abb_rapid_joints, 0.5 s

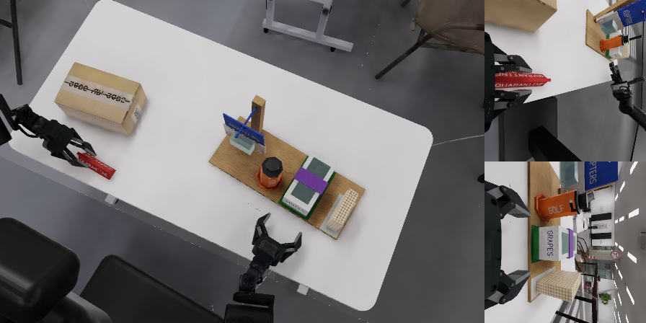R joints 2 -39 40 -79 -41 -26 -27, 453 -305 46, 96 -5 -27, -5 -100 0, 93. L joints -15 60 -43 -74 19 -21 -62, 336 285 58, -1 -75 -66, -100 1 0, 33. Camera 188 -314 1340, 27 15 -95, 49 -87 0
T_ROB_R: MoveAbsJ [2.1,-38.7,40.2,-78.9,-41.2,-25.6,-26.9], vmax, fine, tool0;
T_ROB_R: g_MoveTo 93.3;
T_ROB_L: MoveAbsJ [-15.0,60.2,-43.3,-74.1,19.3,-21.0,-62.3], vmax, fine, tool0;
T_ROB_L: g_MoveTo 33.1;

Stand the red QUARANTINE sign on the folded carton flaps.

T_ROB_R: g_MoveTo 93.9;
T_ROB_L: MoveAbsJ [-15.0,59.5,-43.6,-73.7,18.7,-20.9,-61.8], vmax, fine, tool0;
T_ROB_L: g_MoveTo 29.9;
